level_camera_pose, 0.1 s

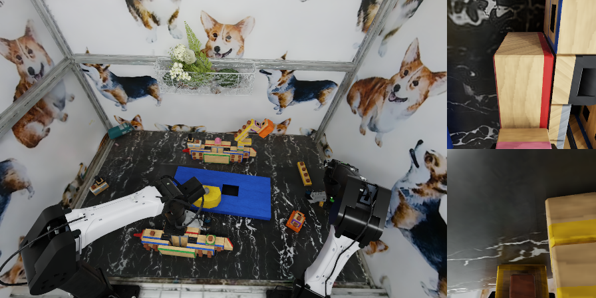R 481 774 330, 39 87 -30, 59 1 80, 31. L -136 719 257, -1 100 3, -10 3 -99, 31. Camera 803, 2 76 65, 100 -2 0
R620693333539587470559501580031 L466680314499600503490503401031

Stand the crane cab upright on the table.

R620693333539587470559501580000 L465681314499600499490499401000
